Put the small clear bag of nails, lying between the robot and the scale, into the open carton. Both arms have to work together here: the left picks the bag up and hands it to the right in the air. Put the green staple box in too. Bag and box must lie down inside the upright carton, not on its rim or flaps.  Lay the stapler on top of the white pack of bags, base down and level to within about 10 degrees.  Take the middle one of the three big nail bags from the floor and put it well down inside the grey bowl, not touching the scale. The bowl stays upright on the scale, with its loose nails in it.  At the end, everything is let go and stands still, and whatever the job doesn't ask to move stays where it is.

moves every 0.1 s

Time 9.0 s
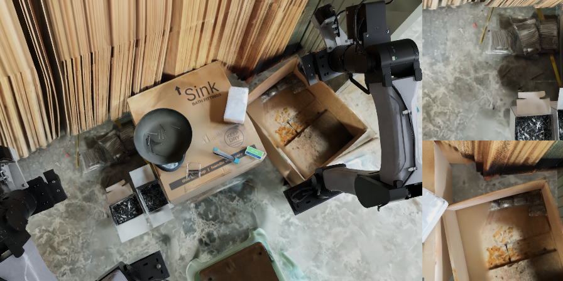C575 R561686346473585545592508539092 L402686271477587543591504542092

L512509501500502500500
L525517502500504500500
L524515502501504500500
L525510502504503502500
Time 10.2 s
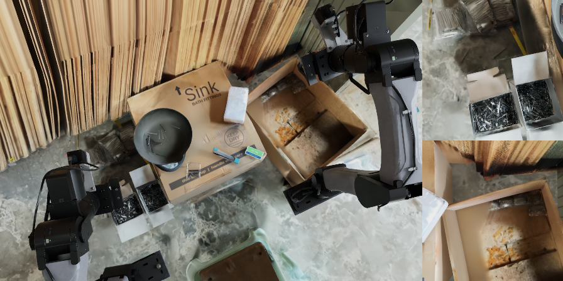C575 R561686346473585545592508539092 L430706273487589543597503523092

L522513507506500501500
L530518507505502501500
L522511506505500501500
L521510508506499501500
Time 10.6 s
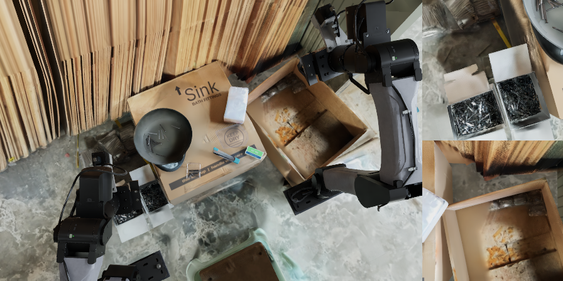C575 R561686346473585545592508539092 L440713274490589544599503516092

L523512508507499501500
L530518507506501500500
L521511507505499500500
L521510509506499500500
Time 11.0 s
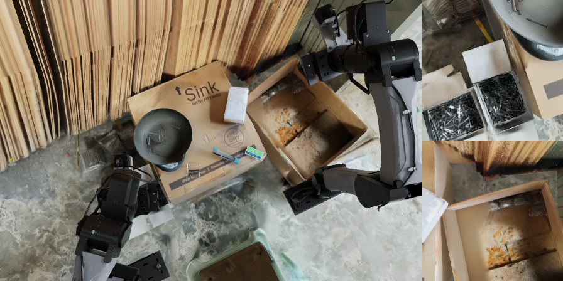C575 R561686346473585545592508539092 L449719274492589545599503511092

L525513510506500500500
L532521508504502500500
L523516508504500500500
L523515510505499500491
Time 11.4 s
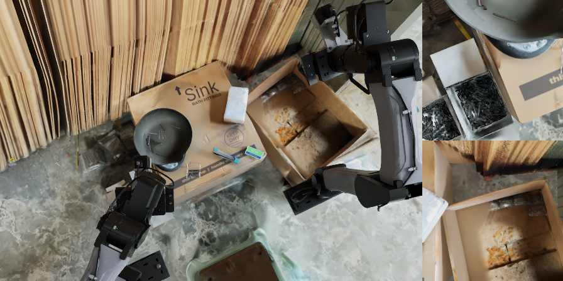C575 R561686346473585545592508539092 L459725275495589546600503505090

L526516511505500500491
L533521510504502500495
L524517509504501500500
L524515510505500499491
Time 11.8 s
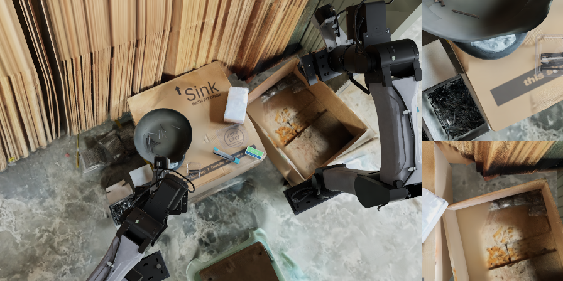C575 R561686346473585545592508539092 L469732276497588547600503500082

L525515510505500499491
L529517509504502499495
L525516508504501500500
L516509508504500499500
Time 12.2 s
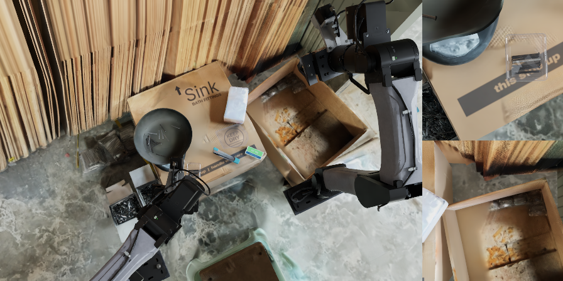C575 R561686346473585545592508539092 L477738277500588547600503495075

L513506508505499499493
L511506507504499500493
L511508505503500501500
L509508504
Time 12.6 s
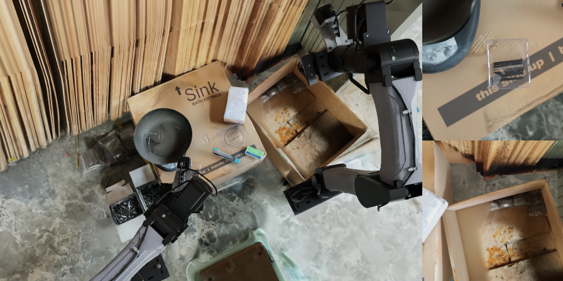C575 R561686346473585545592508539092 L482740278501587548600502494068

L507506504
L507506504503499501500
L506506504503500501500
L506506503
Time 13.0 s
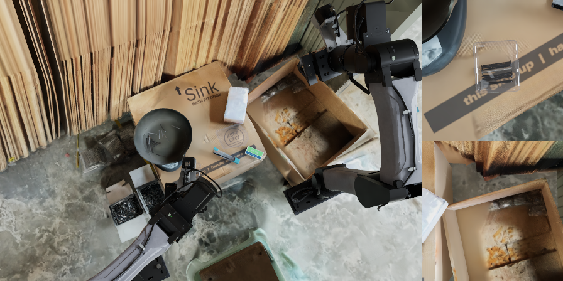C575 R561686346473585545592508539092 L484742279502587549600502493068

L504505503
L502503503
L500502503
L499501502
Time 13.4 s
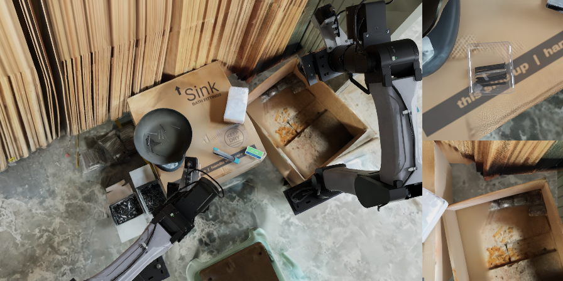C575 R561686346473585545592508539092 L485742279502587549600502492068

L498501502
L498501502
L498502501
L499502501
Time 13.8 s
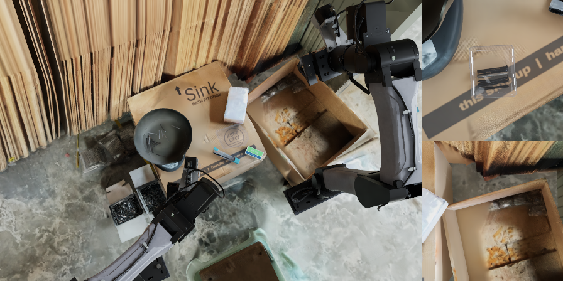C575 R561686346473585545592508539092 L485743279501586551600503493068

hold
hold
hold
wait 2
L502509506499499499500
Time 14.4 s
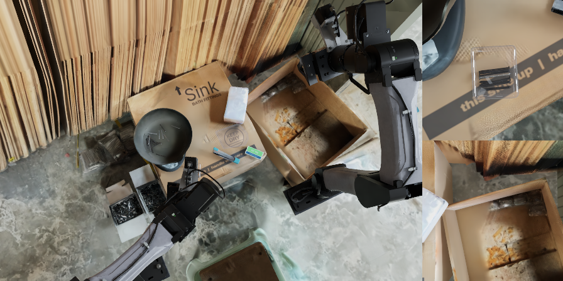C575 R561686346473585545592508539092 L485743280500586551600503494068

L504519512499497499500
L505528517499496499500
L504529519500496499500
L503523520501496498500
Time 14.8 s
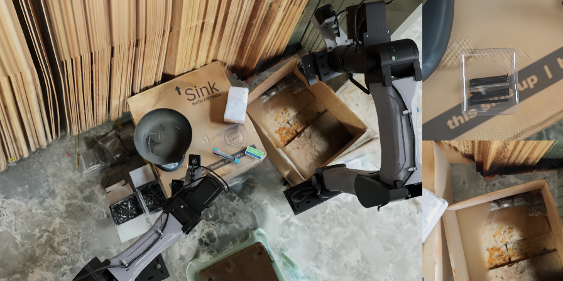C575 R561686346473585545592508539092 L487752283498587549600505495068

L503517519502497497500
L502510515502498497500
L501508513502498497500
L500508511
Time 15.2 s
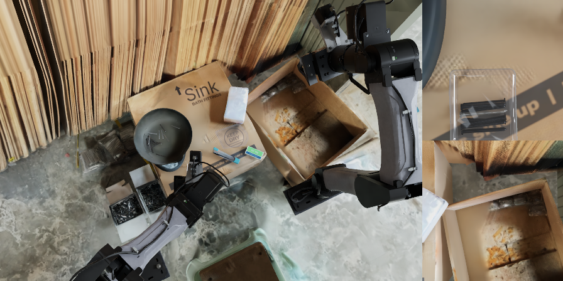C575 R561686346473585545592508539092 L488756287498586550600504497068

L499509510
L498510508
L498509508
L498509507
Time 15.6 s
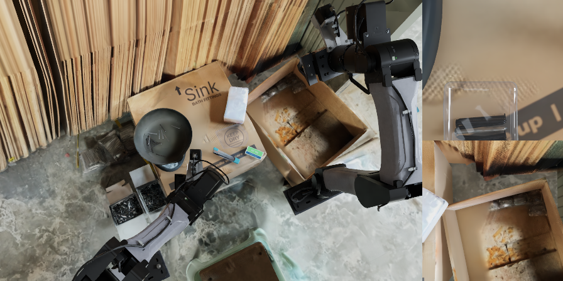C575 R561686346473585545592508539092 L488759288498586551600503499068

L498509507
L498506506
L498504504
L498502503
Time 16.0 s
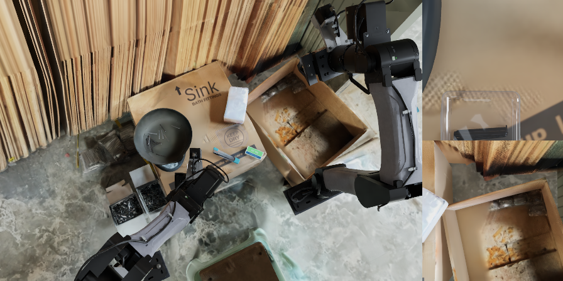C575 R561686346473585545592508539092 L488760290498586551600503500068

L498502502
L498502501
L497502501
L498503500
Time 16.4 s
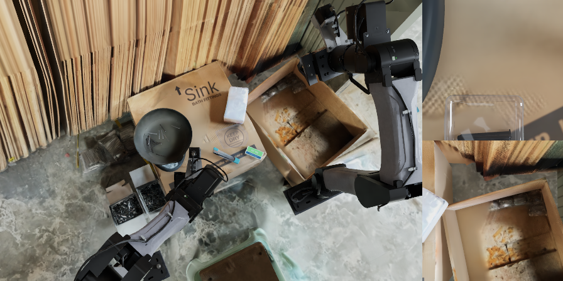C575 R561686346473585545592508539092 L487760290498586552600503500068

L500502500
L501502499
hold
hold
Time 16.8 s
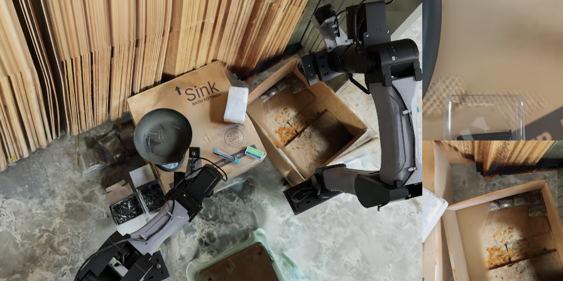C575 R561686346473585545592508539092 L487761290499586550600503498068

hold
hold
hold
L500500500500500500460
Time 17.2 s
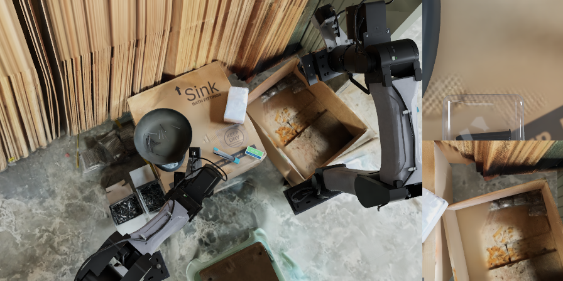C575 R561686346473585545592508539092 L487761290499586550600502498059

L500500500500500500460
L500500500500500500460
L500500500500500500465
L500500500500500500465
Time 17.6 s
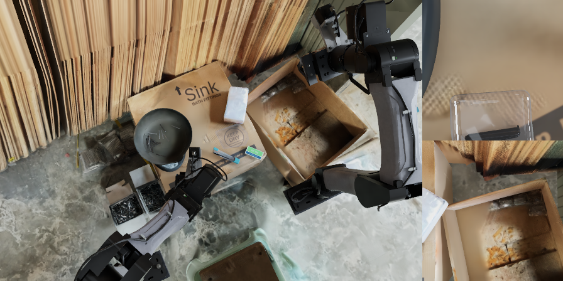C575 R561686346473585545592508539092 L487761290499586550600502498037

L500500500500500500465
R495502494502497503500 L506487495500500496490
R490504488503494505500 L512474490500500493490
R490502488504494505500 L512475490500500493490
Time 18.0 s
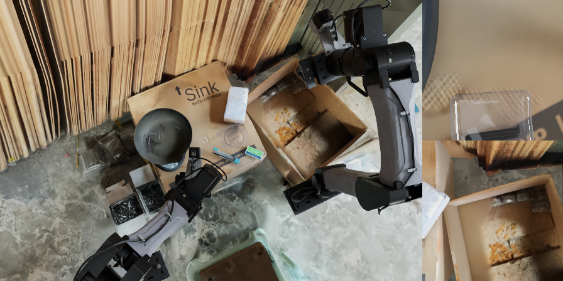C575 R561689344472586543591510540092 L488760290501586550600500498037

R486495486507492508500 L513463488500499490490
R482494485509490509500 L515457487500499489490
R478498482509488511500 L518449485499499487490
R481496487508490509500 L516457489500499489490
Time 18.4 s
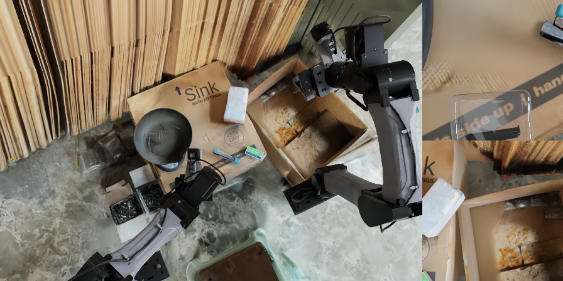C575 R558691339464582544588514545092 L491750287509586551600491499037

R479495488508489510500 L514456490500499489490
R478495487509488510500 L510456488498499489490
R475499482509487511500 L511448487499500487490
R480495485508489510500 L511454491500500488490
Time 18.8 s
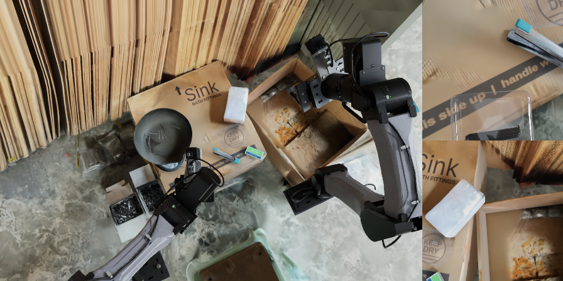C575 R553693334455577545583518553092 L494739285517584551598481499036

R478493484509488511500 L509453491500500487490
R476495483510487512500 L507453491498500485490
R476498481509486512500 L507452491498500484490
R472497477511484514500 L504450497500499479490
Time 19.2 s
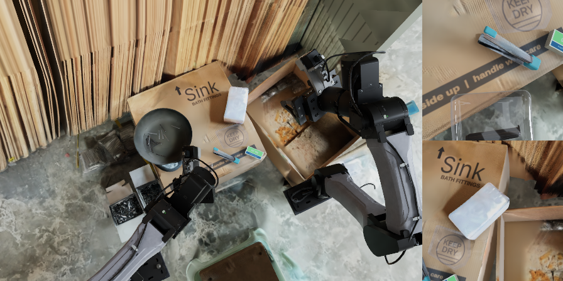C575 R548695328445571544576521561092 L496729284527582550595469499036

R469496475513483516500 L501455500500499475490
R465498471513481517500 L499461502499499473490
R465497470513481518500 L500465504500500471490
R464495473513481520500 L503472506500502469490
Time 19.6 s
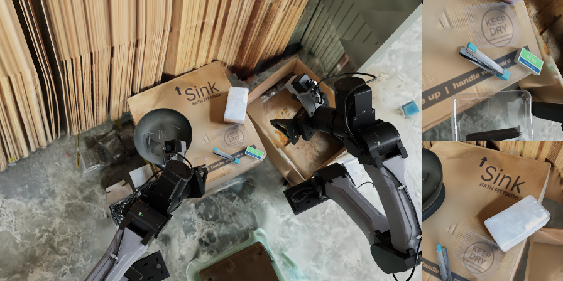C575 R540699317429559539561523576092 L492721286542575551586449504036

R464495475512482520500 L504475507501503468490
R463494477512483521500 L505474509503503467490
R463491479512483521500 L506470511505504467490
R462492482512484521500 L506467512507504466490
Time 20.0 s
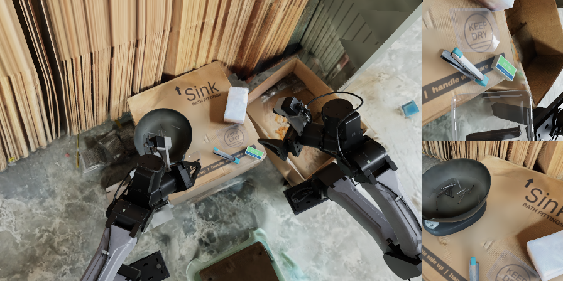C575 R530703308415544529542523588092 L489722290559563550569428510036

R462491485512484521500 L505466514508504466490
R461489487513484522494 L504467513508504466490
R462487489513485523494 L504467514507505467490
R460485490514484524494 L503469515507505467490
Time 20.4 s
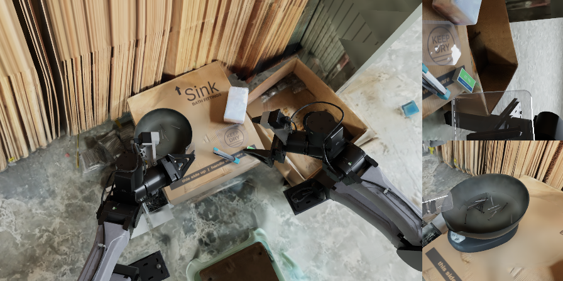C575 R519709303406530517524521595086 L486720295573543553545411511036

R461484492513484524500 L503470513507505469490
R470480495511488520500 L504471508508505476490
R474476496511489519500 L504468506509505479490
R477473494512489519500 L503468506509505481490
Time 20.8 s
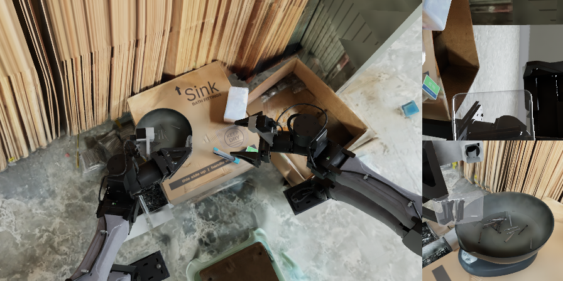C575 R510711302402518509512517598084 L486718299580525554524403510036

R478477493511489518500 L501473505508504483490
R481482493509490515500 L501477503506503485490
R486481493507492513500 L502478500507503489490
R489479493507493512495 L502479500507503491490
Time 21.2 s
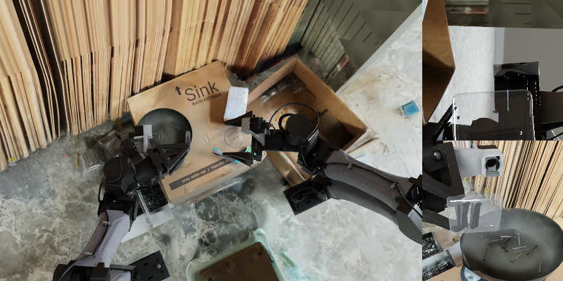C575 R505712302401511503504514599083 L485716301583514554512401508036

R490479493506493512495 L501481500506503492490
R490485493505493510500 L501484500505503493490
R490490493504493509500 L500486499504503493490
R491489492504493509500 L500487499504503493490
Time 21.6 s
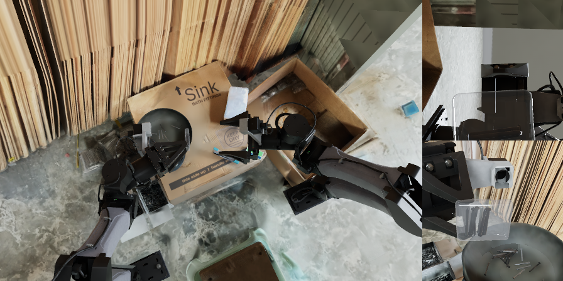C575 R502712302400506499500511599079 L485714302584509554506400507036

R492488492504494509500 L501489498504502494490
R495486492504495508500 L502489497504502496490
R498486493503496506500 L502488497504502498490
R499487494502496505500 L502489497504502498490
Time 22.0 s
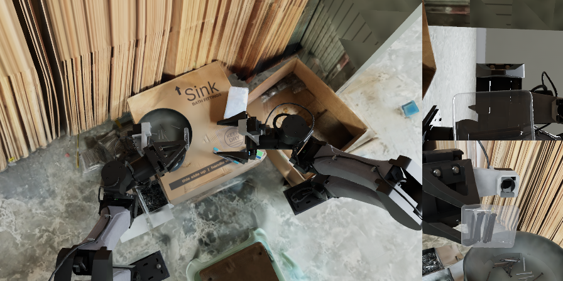C575 R501711301400502497497508600079 L485713302584506554503400506036

R499490494501497504500 L502490497503502499490
R499490494501497504500 L502491498503502499490
R499492495501498503500 L501494498
R499495496 L501494499
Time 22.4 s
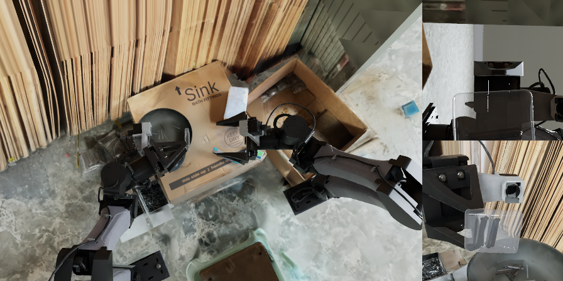C575 R501709300400500495495507600079 L485712302585504553502400505036

R500497498 L501495500
R500498499 L500496500
L500496500
L500496501
L500496501
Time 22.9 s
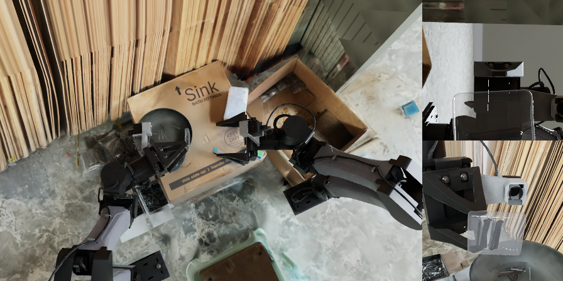C575 R501708300400499494494507600079 L485712302585504553502400504036

L500497501
L500497501
L500498501
L500498501
L500498501
hold
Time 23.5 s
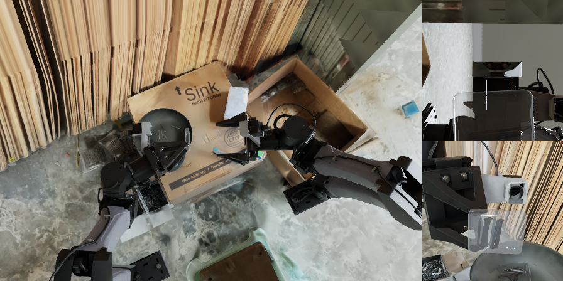C575 R501708299400499494494507600079 L485711302585503553502400503036

hold
hold
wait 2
R488501501
R476502501499500500500
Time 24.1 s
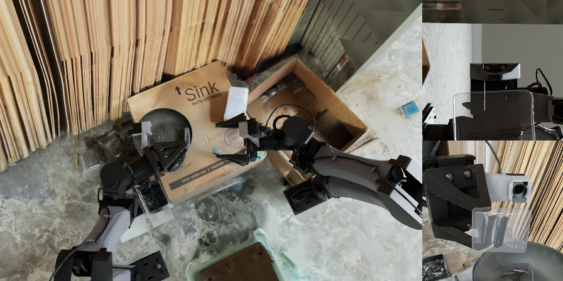C575 R499709298400500492492508599079 L485711302585503553502400503036

R465501503
R463494509500503502500
R467487512502505505500
R472486513502506505500
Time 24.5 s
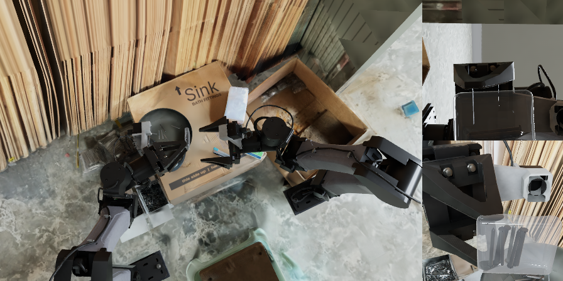C575 R489712297401503489490510599079 L485711302585503553502400503036

R480489512501505504500
R483491511501505504500
R484492511501504503500
R484494509501504503500
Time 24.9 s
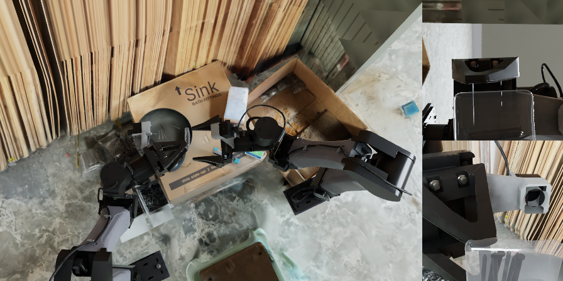C575 R485711298400502491491510599079 L485711302585503553502400503036

R485493509501504503500
R486494508500504503500
R486495509500503502500
R486494509500503502500
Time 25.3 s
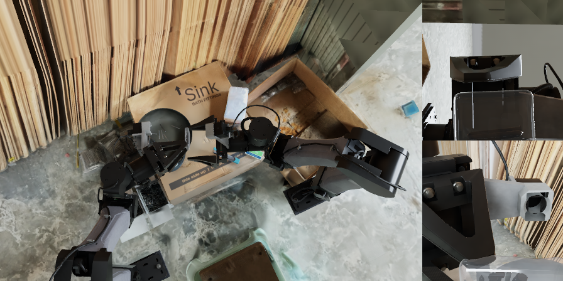C575 R481711298400501491491510599079 L485711302585504553502400504036

R489494508500503502500
R492496507500503502500
R494498507500503502500
R495498508500503502500
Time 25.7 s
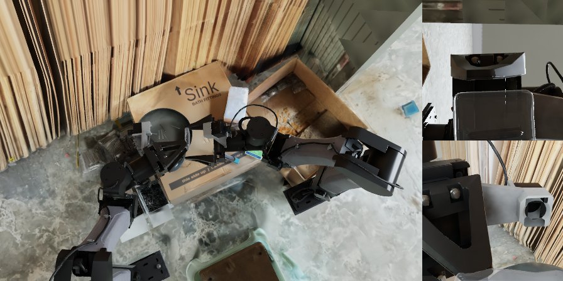C575 R480710298400501491492510599079 L485711302585504553502400504036

R495497507501503502500
R495496507501503502500
R496496506501503501500
R497496504
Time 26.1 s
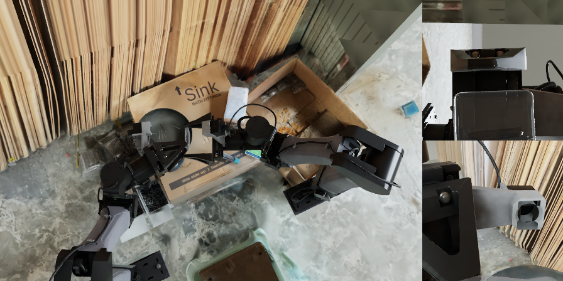C575 R479710300400500494494509599079 L485711302585504553502400504036

R498498502
hold
hold
hold
